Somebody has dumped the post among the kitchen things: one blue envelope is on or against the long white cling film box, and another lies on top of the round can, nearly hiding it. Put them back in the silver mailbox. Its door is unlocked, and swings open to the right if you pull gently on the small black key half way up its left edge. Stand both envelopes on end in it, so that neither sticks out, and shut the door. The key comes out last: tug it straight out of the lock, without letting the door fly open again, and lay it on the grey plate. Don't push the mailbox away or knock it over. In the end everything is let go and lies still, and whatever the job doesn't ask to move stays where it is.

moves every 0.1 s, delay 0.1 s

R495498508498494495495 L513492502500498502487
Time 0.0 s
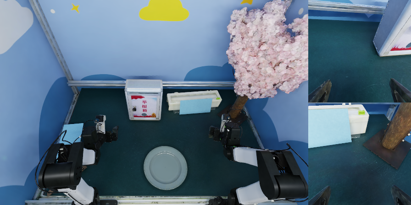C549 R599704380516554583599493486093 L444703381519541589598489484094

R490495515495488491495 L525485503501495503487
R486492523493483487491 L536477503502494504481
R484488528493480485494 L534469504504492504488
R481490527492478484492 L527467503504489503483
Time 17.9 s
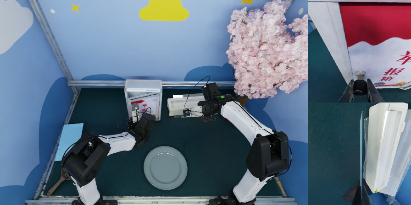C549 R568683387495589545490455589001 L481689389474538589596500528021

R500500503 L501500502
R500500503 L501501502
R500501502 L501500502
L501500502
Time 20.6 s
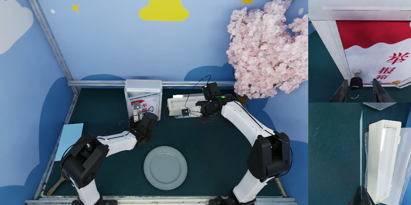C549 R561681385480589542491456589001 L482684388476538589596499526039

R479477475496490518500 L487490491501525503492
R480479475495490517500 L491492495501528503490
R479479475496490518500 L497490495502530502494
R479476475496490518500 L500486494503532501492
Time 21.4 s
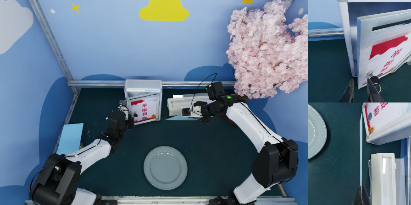C549 R549673375448580529490460591001 L472678386517538591598499483020

R479475473496490519500 L505490486503535502495
R479476472496490519500 L505492484503535502493
R479478471495490519500 L506491483503536501500
R479479471494490519500 L507487485504536501500
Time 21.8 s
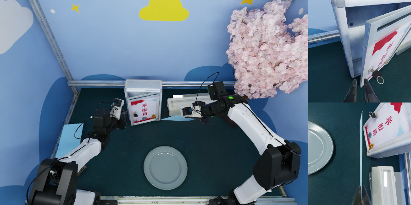C549 R543667371434572523489461591001 L468677386540537584590499457010

R479478472494490519500 L507487487504536501500
R479477473495490519500 L507493490502534501492
R478476472495490520500 L504499492500531501492
R477475471495489520500 L501501501499523500500
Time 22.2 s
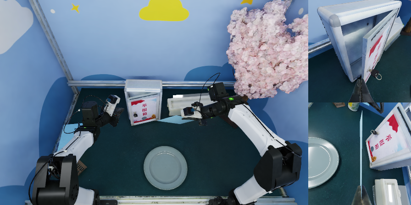C549 R538664366423562514487463592001 L466672387561535571575502434000

R477474472495489520500 L500501511499516499500
R478474472495489520500 L508502516499511499500
R479474472495490520500 L515502519499507499500
R486478477496492516500 L525501515499505499500
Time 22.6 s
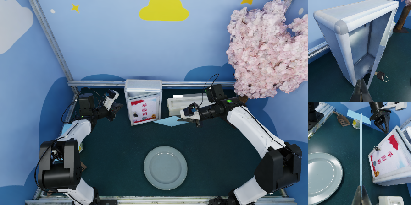C549 R532659360414550505485465593001 L465672394570535563566502425000

R492482483498494511500 L533500512499504499500
R497485488499496508500 L530500495
R498489489499497505500 L521499481
R499490490499498504500 L513500469
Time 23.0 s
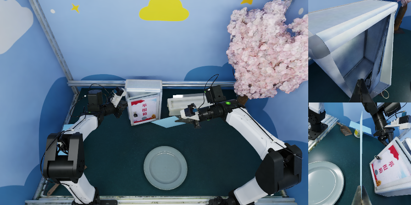C549 R529657358410543500484466593001 L474673396573535559562501422000

R499491490499498504500 L512497460
R500492491499498503500 L518491459
R500495493 L520491461503500499500
R500499496 L523493463503500499500
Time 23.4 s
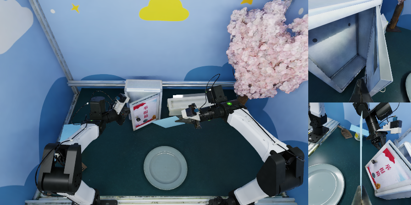C549 R529654356408540499484465592001 L479674386572536559563500423000

R500502498 L523495465
R500502499 L523496470
R500502499 L522496474
R500502499 L518496480
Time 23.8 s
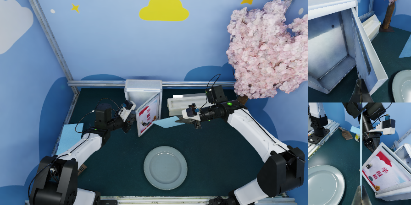C549 R529654356408539498484465592001 L487673376573536558562501422000

L513497485
L505495484
L500493481
L489487473503501498514
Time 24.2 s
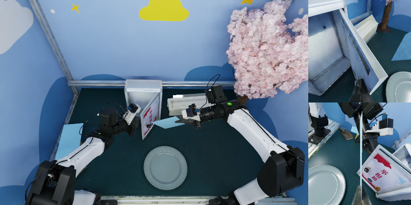C549 R529654355408539498483466593001 L491673372572536559563501422000

L480482468505504498507
L483488472503505498505
L487487473506510498507
L494486473508517497511
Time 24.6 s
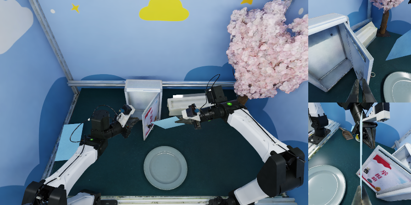C549 R529654355408539498483466593001 L486665366573529562563505423008

L497482473512521497518
L501475474515523496512
L510469476517525495518
L513463480520526494512
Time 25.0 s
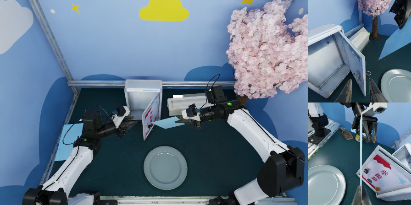C549 R529654355408539498483466593001 L484661363581523554554508416027

L516460485521525494510
L516465487519522494500
L514470487517519495500
L513475487514516496500
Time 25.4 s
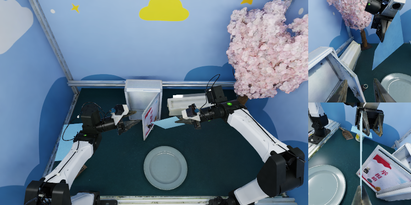C549 R529654355408540498483466593001 L488651361592509537535521409042

L511479488511513497500
L511483488509511498500
L510487488507509498500
L509489490506508498500
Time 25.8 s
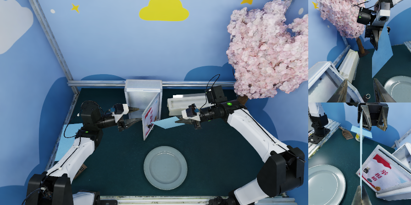C549 R529654355408540498484466593001 L491645359596503528526531408042

L508490491505508498500
L508490492504508499500
L506491492503506499500
L504494492502505499500
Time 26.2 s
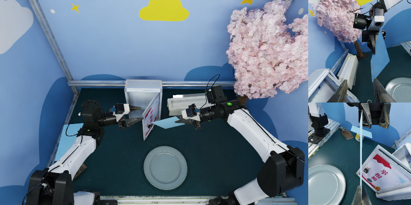C549 R529654355408540498484466593001 L493643359597501523521535409042

L503498493501503499500
L502500494
L502501494
L502502495
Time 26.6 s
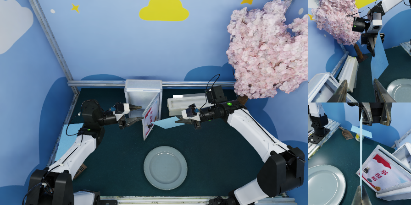C549 R529654355408540498484466593001 L493641358598499521520537409042

L502503495
L501503496
L500503497
L499502498
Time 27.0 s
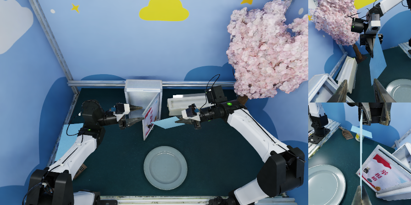C549 R529654355408540498484466593001 L494641357598499519518536409042

hold
hold
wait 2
L504503486
L509508474501501500500
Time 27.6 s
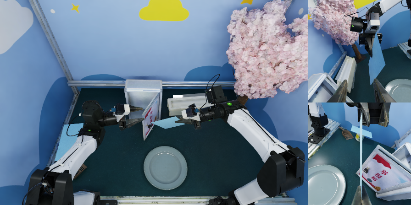C549 R529654355408540498484466593001 L494642357598499519518535408042

L518509471
L522506478
L516504493
L515505504500495500500
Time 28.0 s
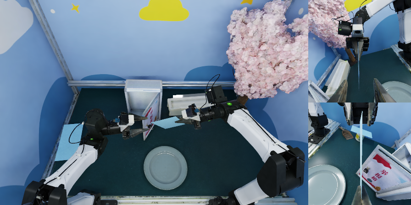C549 R529654355408540498484466593001 L500644345599499513512536407042

L514503511500495500500
L516503511500496501500
L512502512500496501500
L510500513501495500500
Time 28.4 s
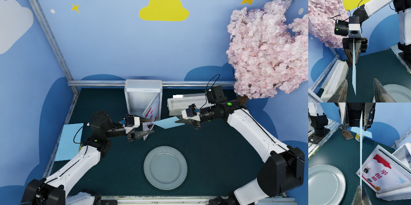C549 R529654355408540498484466593001 L504645345599499513513534407042

L509497513502496500500
L510496512502496500500
L510494512503497500500
L511494512503497500500
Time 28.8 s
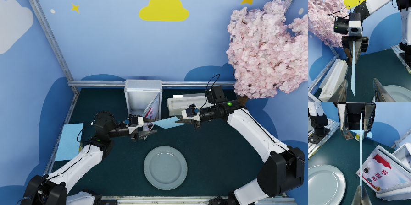C549 R529654355408540498484466593001 L507647345599500514514533407042

L511495512503497500500
L508496511503497500500
L505496510503497500500
L503494510504497500500
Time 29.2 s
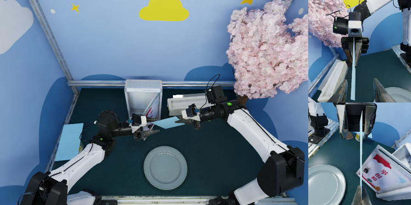C549 R529654355408540498484466593001 L509646346599500515514533407042

L503494509504497500500
L503495509503497500500
L503496508503498500500
L502497507502498500500
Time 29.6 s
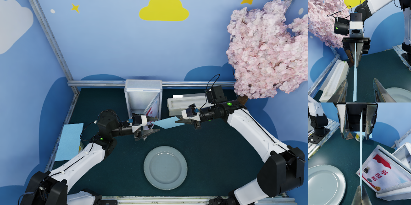C549 R529654355408540498484466593001 L510646347599500516515534407042

L501499505
L500499502
hold
hold
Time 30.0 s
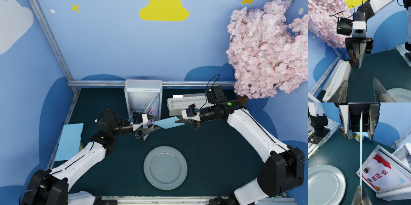C549 R529654355408540498484466593001 L510645349598500517516536408042

L500500500500500500460
L500500500500500500460
L500500500500500500479
hold
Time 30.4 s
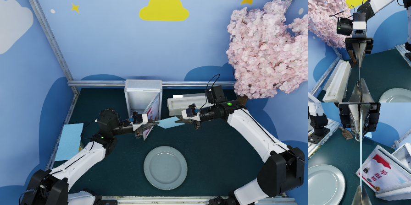C549 R529654355408540498483465592001 L510645349598500517516536408001

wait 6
R501500500499501500535
R501500500499501500535
R500500500500500500523
hold
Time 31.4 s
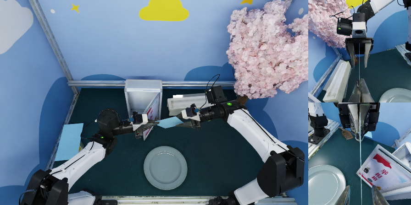C549 R529654355408540498484467593035 L510645349598500517516536408001

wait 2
R514494500
R528488500
R528486500
R529490504500503501500
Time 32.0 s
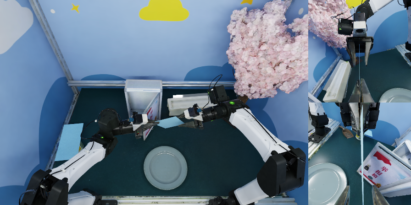C549 R533653356409541500485467593035 L510645349598500517516536408001

R527501504496505501500
R524512509494510500506 L494501486495503502500
R521519513493514500506 L489503472491505505500
R514520512494514500500 L486503465490506506500
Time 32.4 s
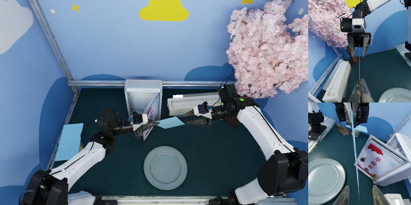C549 R542654358409541506492469595039 L510645348598501517516534407001

R512517518496516500500 L477504463490502508500
R514516524497518499500 L468513467488498511500
R514517526497518499500 L464519471486495512500
R516519529497520499508 L460521475486492512500
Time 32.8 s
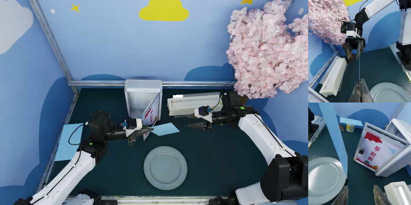C549 R545661360411542515505476597040 L503643339598507519516531406001

R517520531497521499508 L459522479487490512500
R516516528498519499500 L465519483489491510500
R516515531498521500500 L464519487490490509500
R517517533499522500500 L463521490490488509500
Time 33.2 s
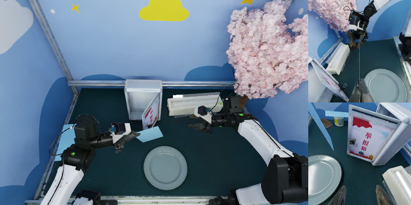C549 R548668366415545527521482596047 L490646335593519532526526407001

R516514529499519500500 L468518492492490507500
R517514531500520500507 L471517496493491505500
R518514533500521500507 L470517501494490504500
R517516530499520500500 L472514504495490503500
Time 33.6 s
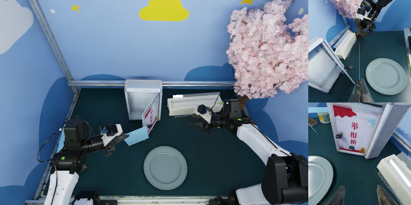C549 R551673371420546538535485592050 L480650336586528543537524410001

R517517531499520500500 L477514511496492500500
R518518532499520500500 L481514518496493498500
R519521532498521500500 L480516526496492497500
R519522532498521501507 L484518533497493496500
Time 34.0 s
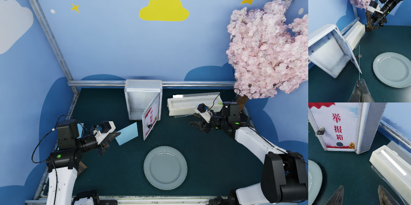C549 R555680377428548551552488585054 L469654342577533555550522416001

R518521532498521501507 L489519537498494495500
R518521532499521501500 L492517540498494494500
R518520531499521501500 L496515542498495493500
R518520530499521501500 L499512543499496492500
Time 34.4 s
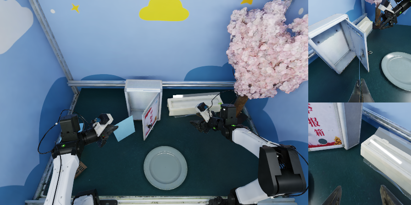C549 R559687384438550560566493574060 L465661354574533558556515419001

R517519530499521501500 L503510543500498491500
R516519529500521501500 L505511543500500491500
R516520528500521501500 L508510542500501490500
R517520527500521501500 L510507541500502490500
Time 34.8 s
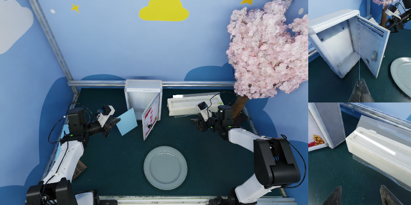C549 R563693389448552567577496563060 L465666367575531558559509420001

R517520528500521501500 L512501542502503490500
R517520527500521500500 L513497543503504490500
R517519527500521500500 L513496542503505490500
R513510522502516500500 L510495527503504492500
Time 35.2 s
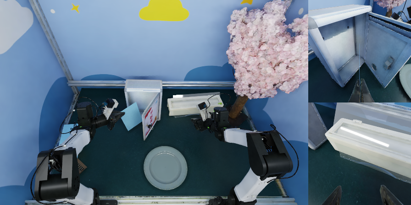C549 R567702395462556573588499547060 L469673382579526556558501419001

R514509525503517501500 L507492512503504494500
R514508527504518501500 L505489499503504495500
R514511528503519501500 L504490497502504496500
R511506524504515500500 L504493496501504497500
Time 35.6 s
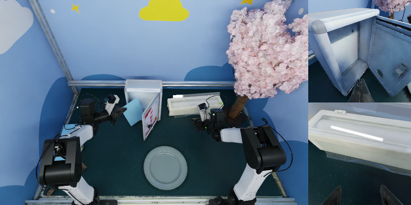C549 R569708398472559576594501534060 L470673388580522556558500418001

R511501523505513500500 L503495496500503497500
R510498522505512500500 L503496496500503498500
R509500522505512500500 L502497497
R508502520504511500500 L501499498
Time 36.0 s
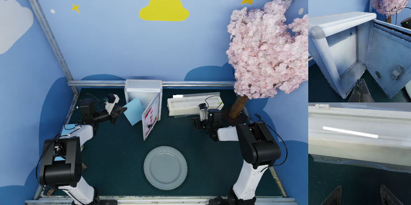C549 R571712401480560577597501524060 L471672388582520554556499417001

R508502518504510500500
R508501517504509500500
R508501518505509500500
R507500517505508500500
